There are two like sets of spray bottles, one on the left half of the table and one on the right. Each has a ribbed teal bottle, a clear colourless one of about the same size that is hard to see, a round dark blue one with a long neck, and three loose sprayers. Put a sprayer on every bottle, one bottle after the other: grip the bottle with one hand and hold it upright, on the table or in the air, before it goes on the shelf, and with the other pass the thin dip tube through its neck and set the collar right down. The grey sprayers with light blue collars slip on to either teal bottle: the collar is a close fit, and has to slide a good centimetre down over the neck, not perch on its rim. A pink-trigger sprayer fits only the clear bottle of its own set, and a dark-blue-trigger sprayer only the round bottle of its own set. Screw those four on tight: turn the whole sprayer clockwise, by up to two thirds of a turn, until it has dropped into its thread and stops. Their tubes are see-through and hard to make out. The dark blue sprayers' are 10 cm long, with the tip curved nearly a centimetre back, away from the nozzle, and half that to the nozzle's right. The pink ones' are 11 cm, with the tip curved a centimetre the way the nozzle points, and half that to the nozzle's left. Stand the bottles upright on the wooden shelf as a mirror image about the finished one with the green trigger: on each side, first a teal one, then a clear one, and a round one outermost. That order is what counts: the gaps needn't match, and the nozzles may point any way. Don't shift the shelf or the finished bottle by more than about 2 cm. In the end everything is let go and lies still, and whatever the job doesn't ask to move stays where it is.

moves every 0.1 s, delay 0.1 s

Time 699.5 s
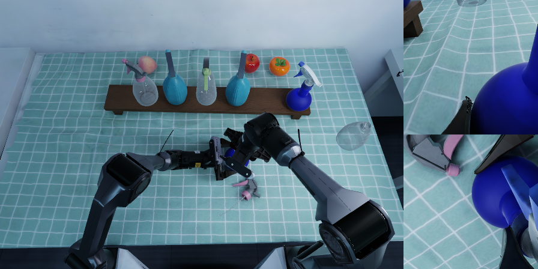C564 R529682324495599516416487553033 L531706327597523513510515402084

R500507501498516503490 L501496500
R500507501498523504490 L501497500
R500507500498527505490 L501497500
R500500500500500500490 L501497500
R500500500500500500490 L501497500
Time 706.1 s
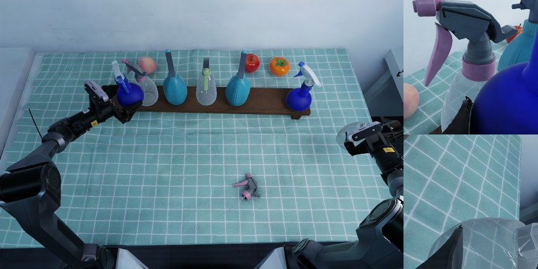C564 R629680343514550585578442522099 L440669370569517570571501430084

R503512488503501519500 L466502517498492499490
R504514485504502522500 L462507523498491499490
R504515484504502524500 L460511526498491499490
R503513484505501523500 L467517526498492500490
R503511486505501522500 L475520525498494500490
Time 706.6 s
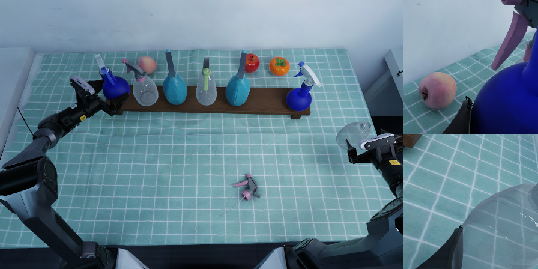C564 R631687337503550586592465517099 L427671377563517576577500436084

R502506490505500516500 L483517519498495500490
R502504492504500514500 L487515516499496499490
R503502493504500512500 L489512514499496499490
R504501493504501512500 L490510513500496499490
R504499495504501509500 L490508511500496500490
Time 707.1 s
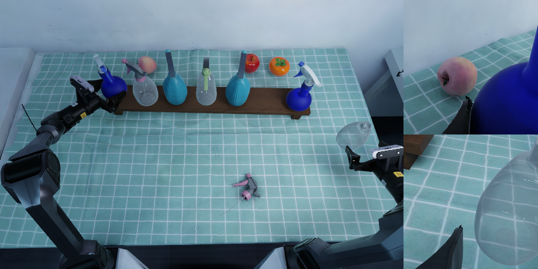C564 R632692332494547588598488513099 L422679384560519578579499439084

R504497498504500505500 L492504508
R503496499504499504500 L494503507
R503496499503499503500 L494503507
R504496499503500504500 L495505508
R505496499503500503500 L495506508
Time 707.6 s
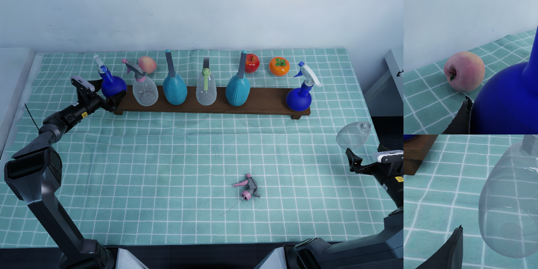C564 R632693331492544589599497511099 L421682386559520579580498440084

R505496499503500503500 L496506508
R504495500503499502500 L496503506
R503494501503499501500 L496500504
R503493501 L497498503
R503493501 L497497503
